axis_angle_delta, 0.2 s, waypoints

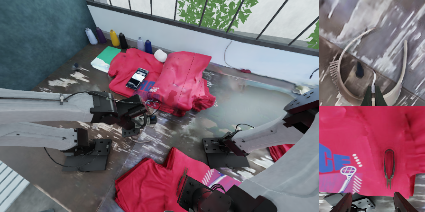R -163 -114 146, -3 -8 -100, 48 87 -8, 57. L 73 95 51, 2 -22 -98, -99 -14 1, 6. Camera -85 0 563, 49 -2 -87, -2 -100 1

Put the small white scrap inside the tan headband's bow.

right position: 0.0 0.0 0.0; rotation: 0.42 0.62 0.66 0.1; gripper: 5.8
left position: -0.3 1.1 -3.0; rotation: 0.86 -0.06 0.51 4.0; gripper: 0.2
